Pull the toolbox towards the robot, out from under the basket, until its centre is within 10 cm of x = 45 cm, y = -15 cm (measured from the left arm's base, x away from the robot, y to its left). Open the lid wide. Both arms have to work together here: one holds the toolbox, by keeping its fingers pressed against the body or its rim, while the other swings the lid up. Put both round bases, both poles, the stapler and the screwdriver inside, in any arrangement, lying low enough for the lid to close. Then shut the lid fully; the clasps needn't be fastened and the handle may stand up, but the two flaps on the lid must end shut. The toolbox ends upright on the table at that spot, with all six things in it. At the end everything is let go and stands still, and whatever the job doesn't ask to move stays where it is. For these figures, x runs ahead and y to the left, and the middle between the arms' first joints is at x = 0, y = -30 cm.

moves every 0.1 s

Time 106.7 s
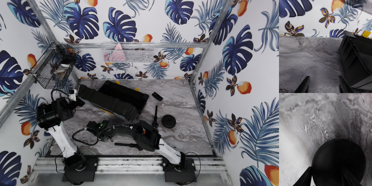C551 R437712327479594528531479593051 L383704405544518588588474461050

R493406483491499508490
R492404477488499513490
R500409467480496516490
R504407460475494520490
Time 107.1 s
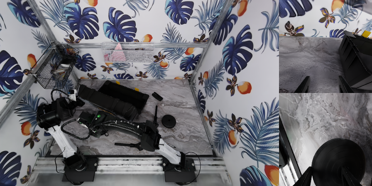C551 R431689324467592519531491595051 L383704405544518588588474461050

R509400458471491525490
R512389458469490530490
R516380467472488535490
R518377473475487538490
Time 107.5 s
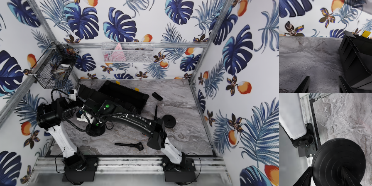C551 R433667315448585490522524595051 L383704405544518588588474461050

R520382488484487539490
R519388502492488539490
R517400523502491537490
R516407538510494536490
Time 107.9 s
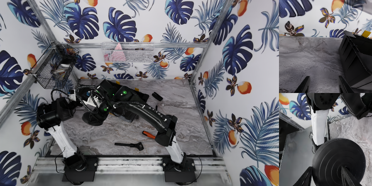C551 R438641319426563477507542591051 L383704405544518588588474461050

R518417550515498533490
R519428556517501529490
R521450563514506521490
R522469568511510514490
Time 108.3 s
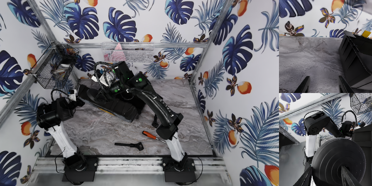C551 R446622344410543492506531595051 L383704405544518588588474461050

R523498569504514504490
R523515567500518497490
R523532557496520491490
R525541550493523486490
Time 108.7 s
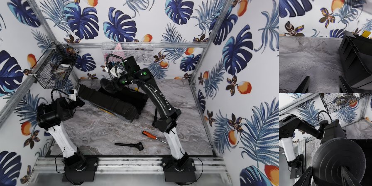C551 R454632367414549509527532591051 L383704405544518588588474461050

R528549542491525481490
R530554539492526479490
R534561534491527476490
R538565531492527474490
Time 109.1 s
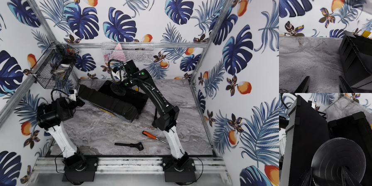C551 R463652378432570521555531577051 L383704405544518588588474461050

R541563528493526473490
R543562527495525472490
R539562522496522474490
R536562517497519476490
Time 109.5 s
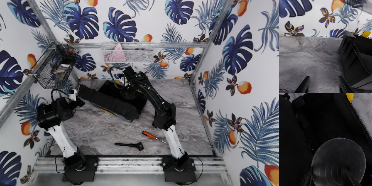C551 R474673384460588526577517561051 L383704405544518588588474461050

R527557514499515481490
R517549517503512486490
R508547516505509492490
R503548514505507495490
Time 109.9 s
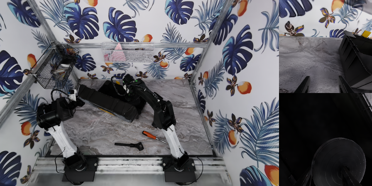C551 R481694385479595524585505553051 L383704405544518588588474461050

R501548509505505497490
R499543508505504499490
R499535506504503500490
R500529504503502500490
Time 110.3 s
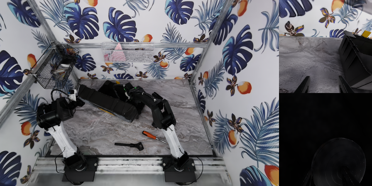C551 R483710384484596522586503551051 L383704405544518588588474461050

R499515505504502501490
R499507504503502501490
R499505499
R499505498
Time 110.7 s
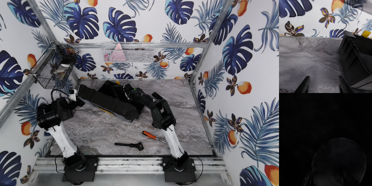C551 R482712386485595527586499551051 L383704405544518588588474461050

R500505497
R500505496
R500505496
R500505496
R500505496
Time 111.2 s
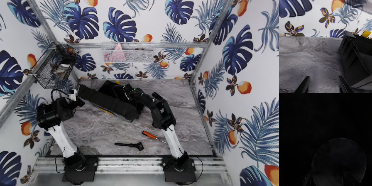C551 R482712386485595528586499551051 L383704405544518588588474461050

R500505496
R500505495
R500505495
R500505495
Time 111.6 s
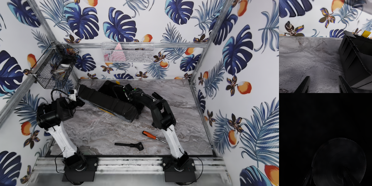C551 R482712387484595528586499550051 L383704405544518588588474461050

R501504495498500501514
R500504495498500501510
R501504494497500500508
R502497497
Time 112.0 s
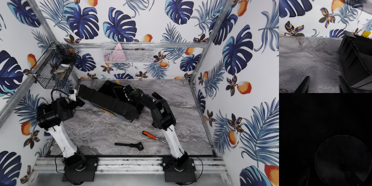C551 R482714385483595526586501551060 L383704405544518588588474461050

R503492497499501499500
R505488496
R507480493498501498500
R508472492498501498500
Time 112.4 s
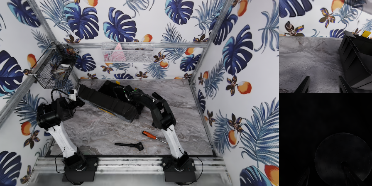C551 R483715384485596524586501551060 L383704405544518588588474461050

R507459492
R506447492500500499500
R506432495502499501500
R507421498505497503500
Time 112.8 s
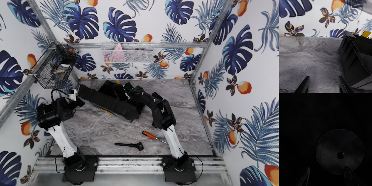C551 R483709383486597522586501550060 L383704405544518588588474461050

R520416502509496506500
R534416505511494508500
R555430496510492508500
R568447485508489506500
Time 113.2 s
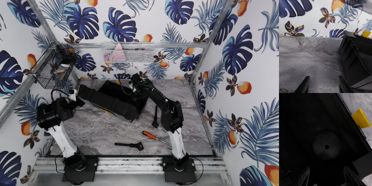C551 R495686385477593529585504553060 L383704405544518588588474461050

R560471460504482505500
R542483446504476507500
R526493435505471509500
R515495431507469511500
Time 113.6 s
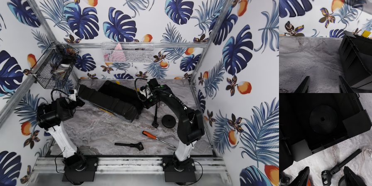C551 R513686367468592522574510566060 L383704405544518588588474461050

R515495432511471513500
R518494435514474514500
R517494439518478514500
R514493443520480514500
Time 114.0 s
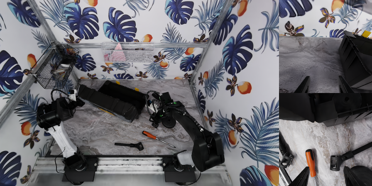C551 R521689346455587520559513580060 L383704405544518588588474461050

R508498453523484513500
R506502462525487513500
R497521472519490510500
R489536479513491507500
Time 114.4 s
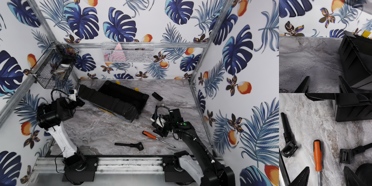C551 R525697330442575531549502587060 L383704405544518588588474461050

R485536487506492504500
R485529493503494503500
R489508503505497503500
R492497506505498503500
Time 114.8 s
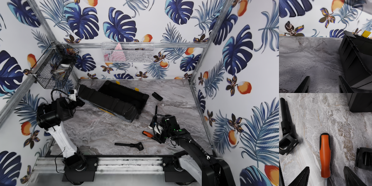C551 R523709325440575526544504590060 L383704405544518588588474461050

R494491506505499503500
R496491504504499502500
R496493502503499502500
R497493501
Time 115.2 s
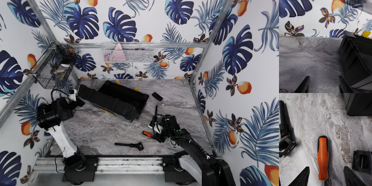C551 R522708326439574528544502590060 L383704405544518588588474461050

R497494500
R497494499
R497494499
R497494499
R497494499
R497494499
R498495499
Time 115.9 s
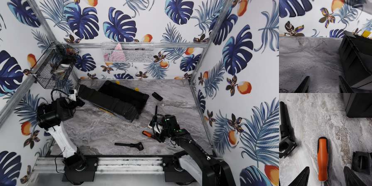C551 R522708327439573529543501590060 L383704405544518588588474461050

R498496499
R499498499
hold
hold
R493504504502500501500
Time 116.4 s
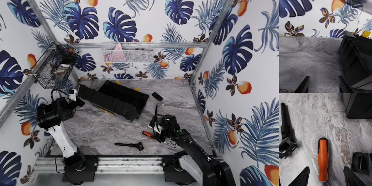C551 R522707327438573529543501590060 L383704405544518588588474461050

R486510508505501503500
R484520508504501502500
R487525509504502501500
R491524511503503500500
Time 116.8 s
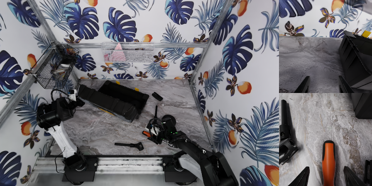C551 R517715325436572526540503591060 L383704405544518588588474461050

R494522510503503499500
R496515510504502499500
R499512508503502499500
R500507507503502499460
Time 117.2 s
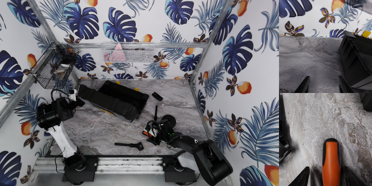C551 R515721325436573525541504591051 L383704405544518588588474461050

R501504506503502499460
R502502505503502499466
R502502504502502499481
R503504502501502498482
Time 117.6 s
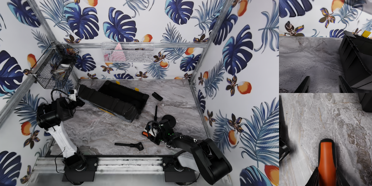C551 R515721326436572527541503591026 L383704405544518588588474461050

R504505501500502497482
R506507495496501496490
R509510489492501494490
R509495490491502494490
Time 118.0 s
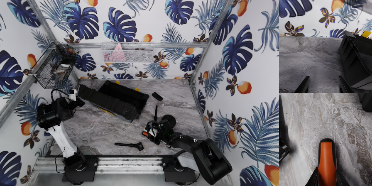C551 R515721325437573526541504591026 L383704405544518588588474461050

R509480491491502493490
R508457498492504494490
R506439507495506495490
R509430515492514495490
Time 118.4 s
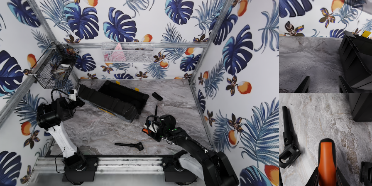C551 R515705327439575526544505590026 L383704405544518588588474461050

R514429519489520494490
R518438534483529493490
R519447547479535493490
R510464558477534495490
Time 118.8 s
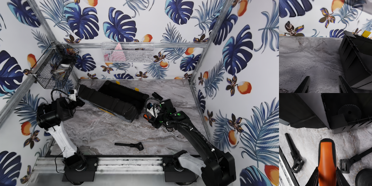C551 R516682341447579531564514575026 L383704405544518588588474461050

R500475560478530497490
R481480557482522501490
R466478558487515504490
R454477556493510506490
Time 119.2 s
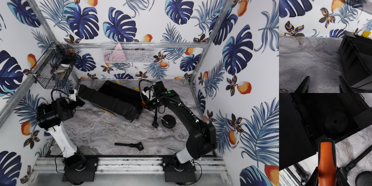C551 R510676359453584527578526557026 L383704405544518588588474461050

R446477553497506508490
R444473551502504510490
R444470552506503511490
R445464554511503513490
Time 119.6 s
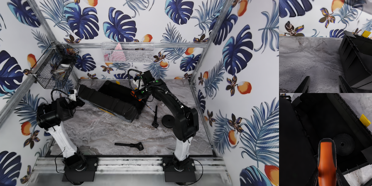C551 R490668379446579529577533555026 L383704405544518588588474461050

R444460556515502514490
R440459554518497516490
R436460552520492518490
R439491539516483515490
